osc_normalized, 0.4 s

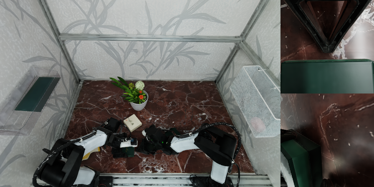R 173 80 14, 2 74 -67, -5 -67 -74, 0. L 176 144 25, -2 -52 -85, -100 3 0, 84. Camera -114 75 885, 63 -1 -77, 0 -100 1

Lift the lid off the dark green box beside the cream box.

[-0.006, 0.039, -0.048, -0.004, 0.005, 0.002, 1.00, 0.003, -0.001, 0.002, 0.000, 0.003, 0.005, -0.74]
